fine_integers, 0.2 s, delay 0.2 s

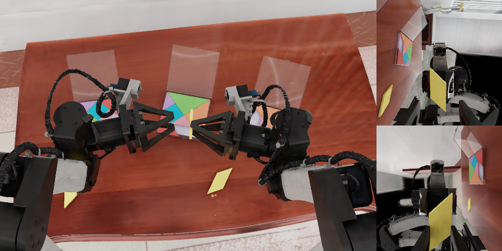R 289 -24 149, 23 97 -4, -7 -3 -100, 25. L 301 33 151, 21 -98 -2, 6 -1 100, 49. Camera 6 -6 858, 38 0 -93, 0 -100 0
28903,-2367,14854,-15953,2368,-1387,2545,30070,3323,15145,15794,2123,1247,4880

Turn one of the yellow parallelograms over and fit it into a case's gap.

28963,-1314,15954,-15715,1960,-1620,1478,30532,2667,15853,15719,1881,1548,4790
